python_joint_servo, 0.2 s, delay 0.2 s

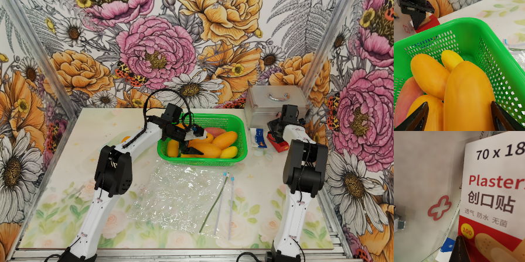R joints -13 130 99 -19 -6 59, 572 -426 57, 65 -6 -76, -73 -35 -59, 0. L joints -27 149 133 -43 52 69, 462 -85 96, -7 -85 -52, -94 24 -26, 77. Camera -136 -47 878, 65 -2 -76, -1 -100 1
right.servo_j([-0.226, 2.277, 1.726, -0.334, -0.099, 1.028])
right.gripper.move(0.000)
left.servo_j([-0.470, 2.599, 2.325, -0.747, 0.914, 1.205])
left.gripper.move(0.077)

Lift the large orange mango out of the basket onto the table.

right.servo_j([-0.225, 2.289, 1.714, -0.353, -0.092, 1.035])
left.servo_j([-0.483, 2.644, 2.288, -0.699, 0.881, 1.169])
left.gripper.move(0.035)
